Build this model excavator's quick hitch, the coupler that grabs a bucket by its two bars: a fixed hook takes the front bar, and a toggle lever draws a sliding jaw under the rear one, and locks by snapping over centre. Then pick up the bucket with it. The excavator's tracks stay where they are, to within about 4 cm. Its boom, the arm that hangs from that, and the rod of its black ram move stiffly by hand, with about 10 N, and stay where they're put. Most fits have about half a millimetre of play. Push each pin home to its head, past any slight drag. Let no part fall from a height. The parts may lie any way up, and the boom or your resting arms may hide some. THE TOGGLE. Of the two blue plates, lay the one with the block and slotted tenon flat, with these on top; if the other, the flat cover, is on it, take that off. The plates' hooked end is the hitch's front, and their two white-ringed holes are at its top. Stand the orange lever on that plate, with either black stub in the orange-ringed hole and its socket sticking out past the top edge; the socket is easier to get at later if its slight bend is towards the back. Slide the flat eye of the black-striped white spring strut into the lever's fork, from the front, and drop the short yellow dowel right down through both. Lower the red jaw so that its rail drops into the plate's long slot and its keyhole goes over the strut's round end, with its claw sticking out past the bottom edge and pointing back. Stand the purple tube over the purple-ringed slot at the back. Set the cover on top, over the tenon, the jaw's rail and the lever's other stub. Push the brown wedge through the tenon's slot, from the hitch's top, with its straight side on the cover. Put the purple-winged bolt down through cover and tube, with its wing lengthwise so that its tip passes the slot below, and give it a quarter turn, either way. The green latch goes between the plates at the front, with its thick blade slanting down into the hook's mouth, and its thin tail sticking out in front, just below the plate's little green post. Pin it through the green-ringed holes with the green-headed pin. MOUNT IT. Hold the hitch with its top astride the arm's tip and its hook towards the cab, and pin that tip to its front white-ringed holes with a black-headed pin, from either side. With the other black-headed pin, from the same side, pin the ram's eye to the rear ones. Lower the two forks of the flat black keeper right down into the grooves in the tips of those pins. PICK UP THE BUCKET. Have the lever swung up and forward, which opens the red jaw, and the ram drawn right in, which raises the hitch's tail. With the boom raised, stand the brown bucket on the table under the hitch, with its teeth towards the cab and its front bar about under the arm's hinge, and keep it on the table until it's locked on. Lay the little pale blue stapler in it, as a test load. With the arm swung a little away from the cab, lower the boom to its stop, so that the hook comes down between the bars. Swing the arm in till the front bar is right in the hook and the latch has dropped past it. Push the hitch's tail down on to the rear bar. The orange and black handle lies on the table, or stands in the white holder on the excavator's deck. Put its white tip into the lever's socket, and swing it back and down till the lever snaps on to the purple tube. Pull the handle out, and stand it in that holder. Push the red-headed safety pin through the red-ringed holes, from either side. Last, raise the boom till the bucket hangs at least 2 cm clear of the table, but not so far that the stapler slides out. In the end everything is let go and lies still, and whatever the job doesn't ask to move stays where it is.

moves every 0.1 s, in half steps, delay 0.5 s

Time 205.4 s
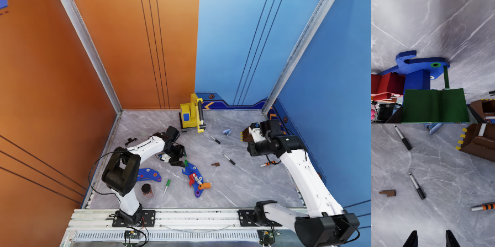C551 R584670346493589546599500515030 L502706346555583495511499599065

L503496504
L504496502
L503496504
L503496504
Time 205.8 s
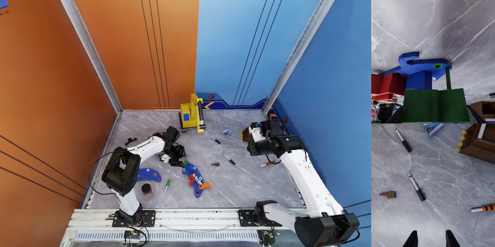C551 R584669346493588547599500515030 L501706346554584494510501600065

L504500506504502497490
L505506509506502496490
L503514508506500496490
L503522504
L499532497
L497540492
L499542493
L500544491
L500544491494500504490
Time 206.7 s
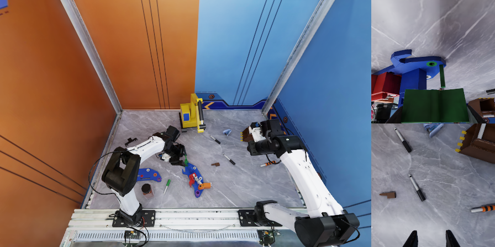C551 R584669347493588547599500515030 L502705347556583497510497599065

L501542489494500504490
L498534490494500504490
L499526488
L497522488
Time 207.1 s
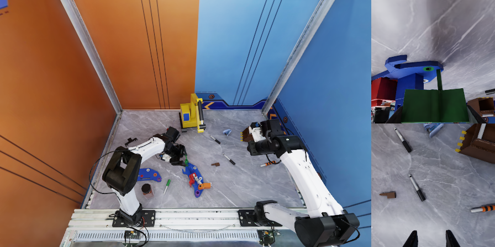C551 R584669347493588547599500515030 L503708348556583499510495599065

L498520486
L498520486
L498520486
L497518488
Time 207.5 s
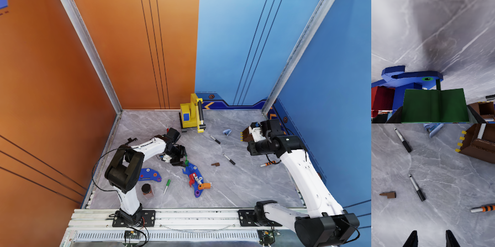C551 R584669347493588547599500515030 L503711349556583498509496599065

L498514490
L498506495
hold
hold
hold
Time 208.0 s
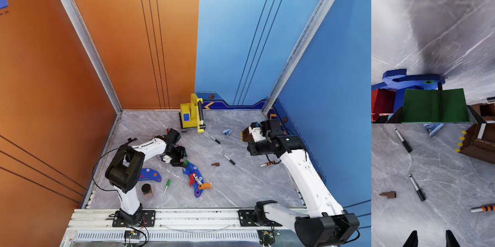C551 R584669347493588547599500515030 L503712348555583497509497600065

L498502499
L498504499
L499506497
L500506500497500501490
L500506500
L500506500
L502504501
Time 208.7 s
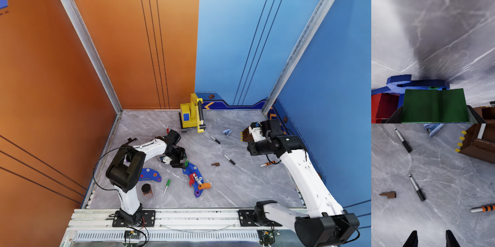C551 R584669347493588547599500515030 L502714347555584496509498600065

L500506500497500501490
L500506500
L500506500
L500506500
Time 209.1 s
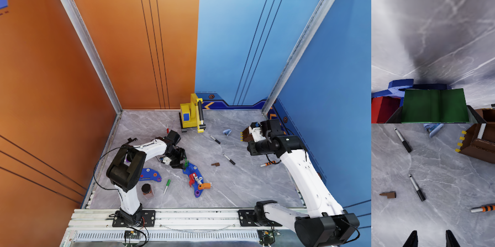C551 R584669347493588547599500515030 L502715347554584496509499600065

L500506500
L500506500
L500506500
L500506500
L500506500
L498506499
L498506499
L496506498
L496506498
L496506498
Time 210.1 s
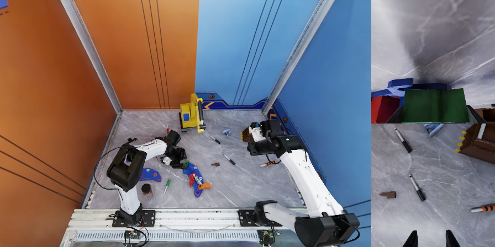C551 R584669347493588547599500515030 L502715347555583495510500600065

L496506498
L496506498
L496506498
L496506498
L496500498
L497496496499502502490
L500494500501504503490
L505490504503506504490
L505490504504506502490
L505490504505506503490
L502492501506504501490
L502492501506504501490
L501492503504504500490
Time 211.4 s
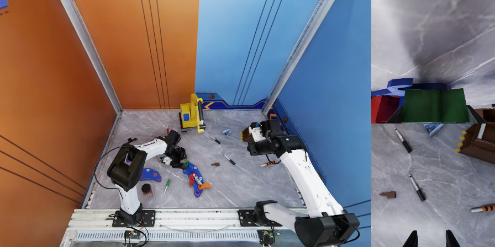C551 R584669347493588547599500515030 L503715347555583494510501600065

L501492503504504500490
L501492503
L502492501
L501492503
L501492503
L501492503
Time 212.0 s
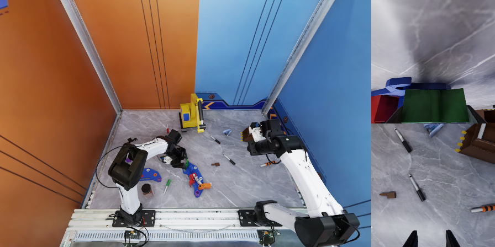C551 R584669347493588547599500515030 L503715347554584494511501599065

L501492503
L501492503
L503488504
L504486506504500497490
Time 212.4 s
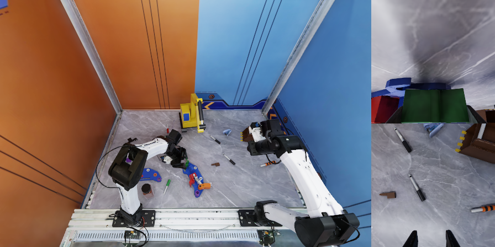C551 R584669347493588547599500515030 L503715347554584494512500599065

L504486506506500496490
L504488506506500496490
L504488506504500495490
L505488504504500495490
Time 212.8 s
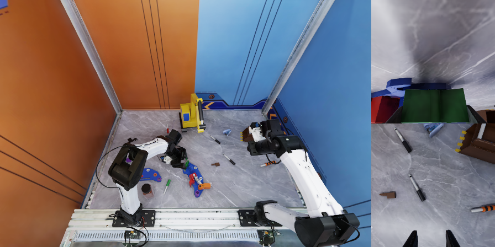C551 R584669347493588547599500515030 L503715347553584494512500599065

L505488504504500495490
L505488504504500495490
L505490504
L504494502
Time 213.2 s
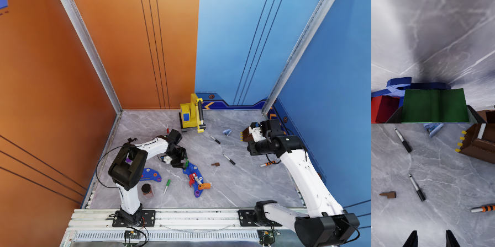C551 R584669347493588547599500515030 L503715347553585494512500599065

hold
hold
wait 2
L500500496
L501500494
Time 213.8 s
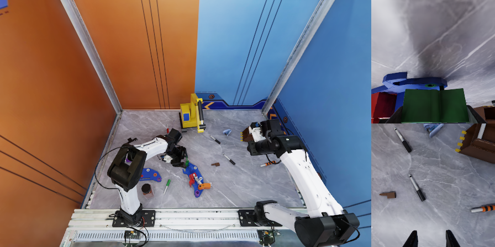C551 R584669347493588547599500515030 L503713348554584496512497599065

L500502496
L498502495
L498504495
L498504495
L498504495
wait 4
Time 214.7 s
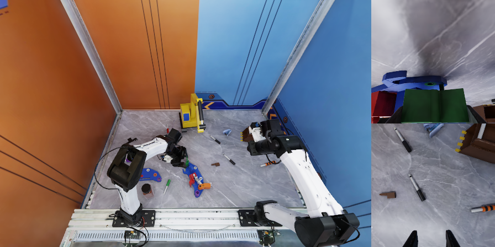C551 R584669347493588547599500515030 L504713348555584496512497599065

L500502500
L500504500497500501490
L500506500
L500508500
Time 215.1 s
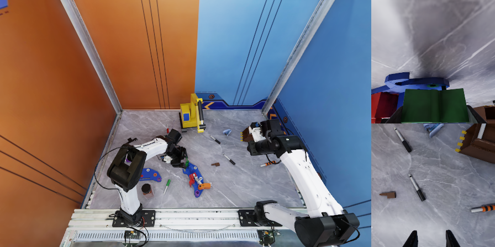C551 R584669347493588547599500515030 L504713347554584495513497599065

L498512499496500503490
L498514499
L499516497494500504490
L499518497494500504490
L498518499494500504490
L499518497494500504490
L499518497494500504490
L499518497494500504490
L498518499494500504490
L498516499
L500506500
L499504502
L499504502
L497504501
L497504501
L497504501
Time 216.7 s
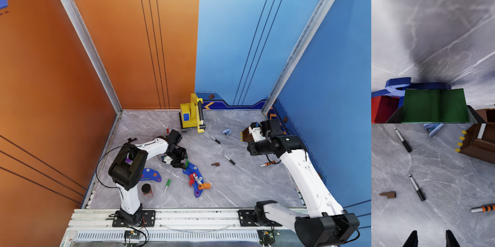C551 R584669347493588547599500515030 L504715347554584493513500599065

L497504501
L497504501
L498504499
L498504499
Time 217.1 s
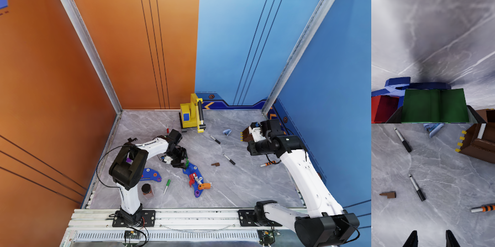C551 R584669347493588547599500515030 L504715347554584493513500599065

L498504499
L500502500
L500500500
L500500500500500500528
L500500500500500500528
L501500498500500500524
L503492499
L504486500
L504486500
L499484497501502498500
L495480493
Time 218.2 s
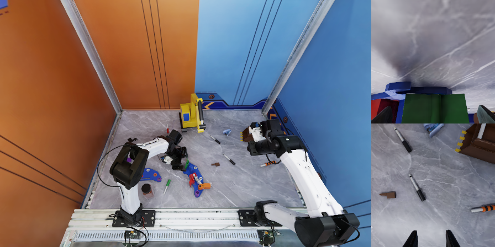C551 R584669347493588547599500515030 L503716347553584492513501599091

L485466490498502499500
L476452491496502500500
L479440503502502496500
L485432517507500495500
L492446516508500493500
L497462510505500494500
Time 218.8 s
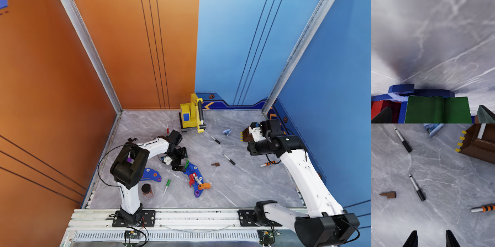C551 R584669347493588547599500515030 L503716346552585491513503599091

L498476504
L498482504
L499480506503500495500
L501480507504502495500
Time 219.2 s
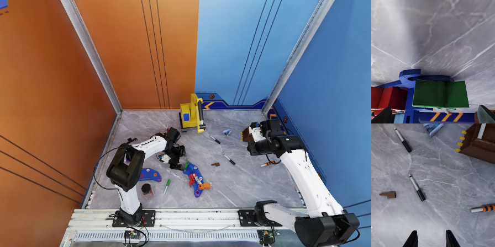C551 R584669347493588547599500515030 L501710346552585491513503599091

L501480507504502495500
L505484504504502495500
L502492501
hold
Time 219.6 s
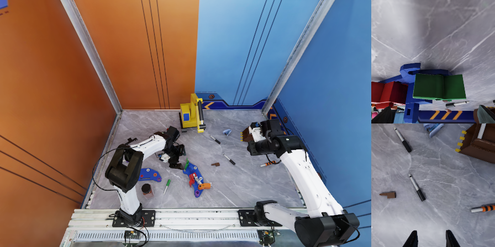C551 R584669347493588547599500515030 L500709346552585491513503599091

hold
hold
hold
L485508499500496509500
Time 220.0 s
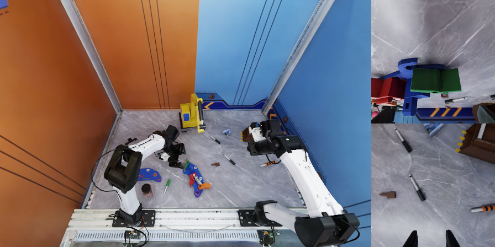C551 R584669347493588547599500515030 L500706347553584492513501599091

L467514500501494516500
L430520498502488532500
L399528494503482546500
L364534479501478558496
L340536468501476567500
L326532456498480572500
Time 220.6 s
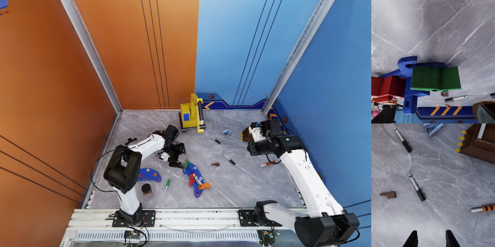C551 R584669347493588547599500515030 L500706347553584493513500599091

L320526449499482577500
L326518443495488575500
L330514434493492574500
L351510435490494566500
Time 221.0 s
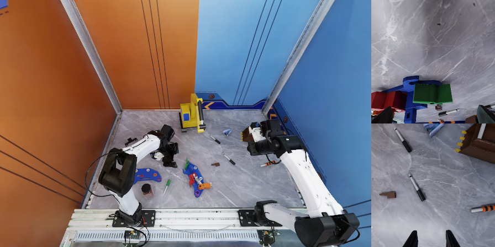C551 R584669347493588547599500515030 L487707348539592500505498600089

L372506439488496557500
L408506451488498543500
L432508461489500532500
L457510470491502524500
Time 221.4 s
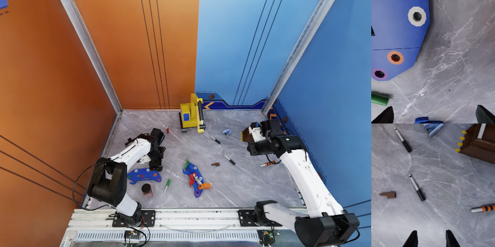C551 R584669347493588547599500515030 L464708342510599504495496600088

L467510475491502518500
L475510479492502516500
L478510481491500514500
L478510481491500514500
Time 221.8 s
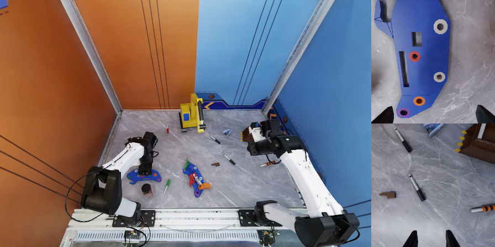C551 R584669347493588547599500515030 L448708336490599503492496600088

L478510481491500514500
L482510482493500510500
L488508488494500508500
L494504495
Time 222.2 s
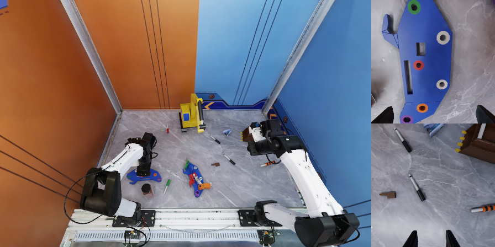C551 R584669347493588547599500515030 L446708335486599503493496600088

hold
hold
hold
hold
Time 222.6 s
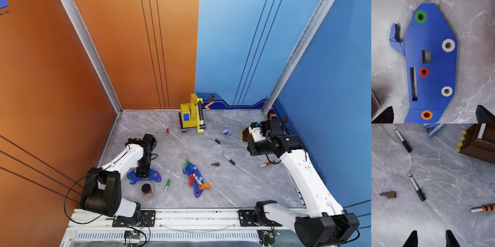C551 R584669347493588547599500515030 L444708333482598500493498600088

hold
hold
hold
hold
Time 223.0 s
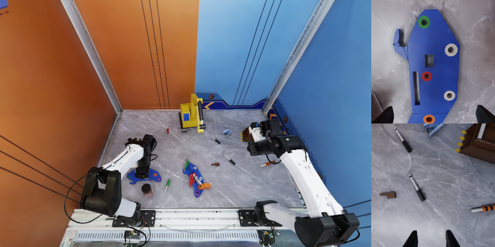C551 R584669347493588547599500515030 L443709333480598499493499600088

hold
L501508512505500498500
L501520521510502498500
L497538516507502499500
L491556505503502499500
L488556501
L489548504
L493536505503500499500
L493530501500500500500
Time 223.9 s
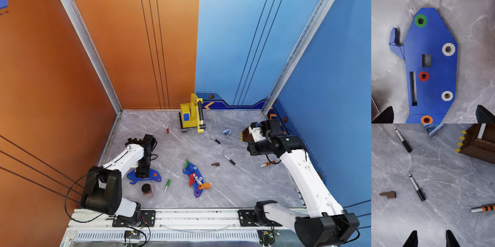C551 R584669347493588547599500515030 L443710334480598501493498600088

L496522500
L496514498
L497508501
L498506499
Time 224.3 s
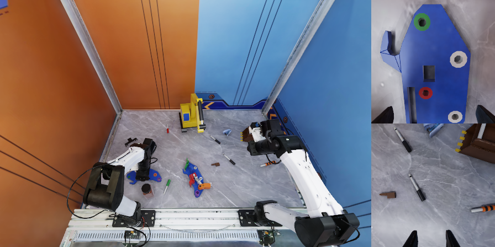C551 R584669347493588547599500515030 L442718332480598499493500600088

L496506498
L496506498
L496506498
hold
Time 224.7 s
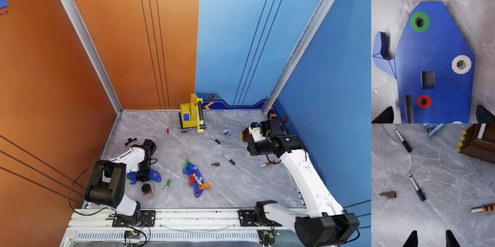C551 R584669347493588547599500515030 L441720332480598498492500600088

hold
hold
hold
hold
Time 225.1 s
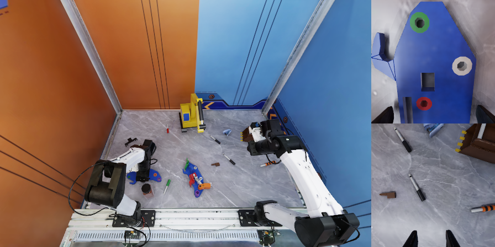C551 R584669347493588547599500515030 L441721332480598498493500600088

hold
L501500498500500500460
L500500500500500500460
L500500500500500500460
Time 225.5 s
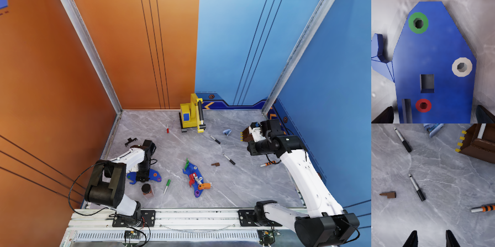C551 R584669347493588547599500515030 L441721332480598499493500600088

L500498500500500500460
L500498500500500500460
L499486488496500500490
L497472479491502500490
L516456494496514500490
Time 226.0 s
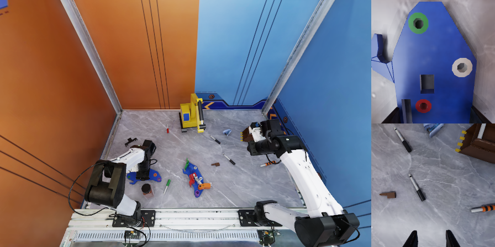C551 R584669347493588547599500515030 L441721332480598499493500600071

L539442516500528500490
L576440536505548498490
L602446538505562498490
L616456522503568499490
L617462510499568502490
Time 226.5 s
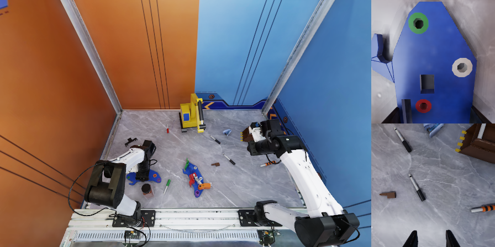C551 R584669347493588547599500515030 L441721331480598497493502600071

L621464498497568501490
L623462493499570502490
L624462482500570500490
L624462473500570500490
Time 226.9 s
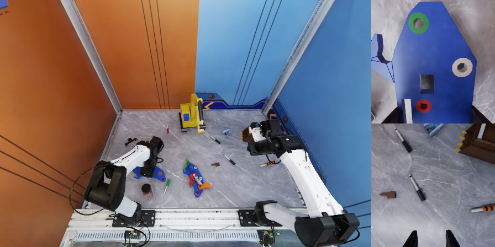C551 R584669347493588547599500515030 L452713335480598503518500598071

L620464462500566500490
L616466456502564501490
L599470455503554499490
L582472459503544499490
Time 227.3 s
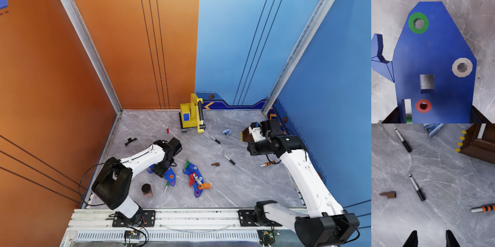C551 R584669347493588547599500515030 L472709334483598510554501584071

L557476474503530499490
L544480483503520499490
L526484492503510499490
L516486499503506499490
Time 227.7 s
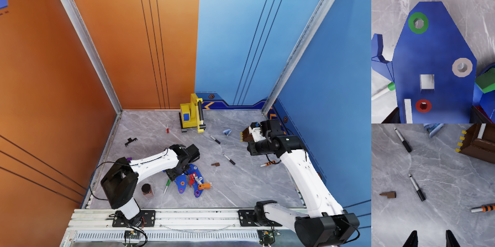C551 R584669347493588547599500515030 L492705328488598515580501559071

L512486503
L513486504
L513486504
L513486504
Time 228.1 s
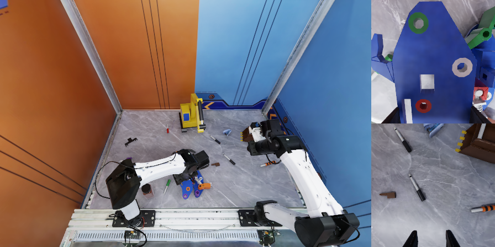C551 R584669347493588547599500515030 L500703322490598517589501546071

L512488503
L507492503
L502498501
hold
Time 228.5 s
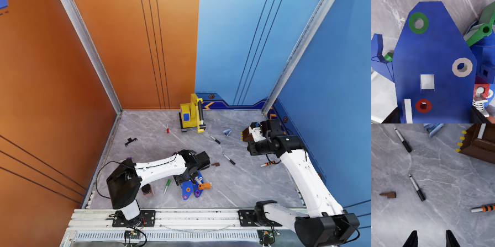C551 R584669347493588547599500515030 L500703322490598517589502545071

hold
hold
L507502503
L513502506
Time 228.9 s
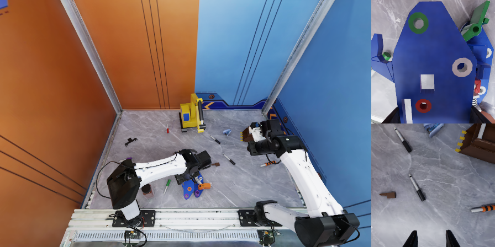C551 R584669347493588547599500515030 L502702322491598518590500544071

L529502514
L542502518498500499490
L553502523
L555504524
L548506521499500497490
L541506517
L528506511
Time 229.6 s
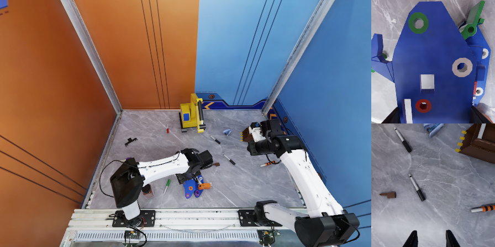C551 R584669347493588547599500515030 L505702324490598518590501544071

L522506506
L511504501
L505502498
L505498498
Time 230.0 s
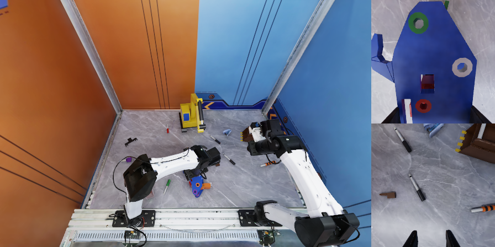C551 R584669347493588547599500515030 L513703328491598519590500543071

L505498498
L504498497
L503500499
hold
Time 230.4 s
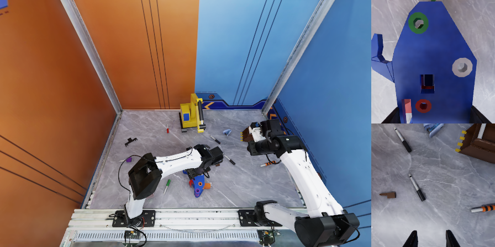C551 R584669347493588547599500515030 L516704330491598518590500543071

L503502499
L503504499
L501508498497500501490
L501510498
L501510498
L502510496497500501490
L502510496
L502510496497500501490
L501508498
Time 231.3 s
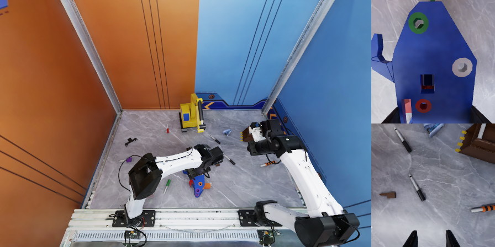C551 R584669347493588547599500515030 L516705330491598518590501543071

L501506498
L501504498
L501504498
L501504498
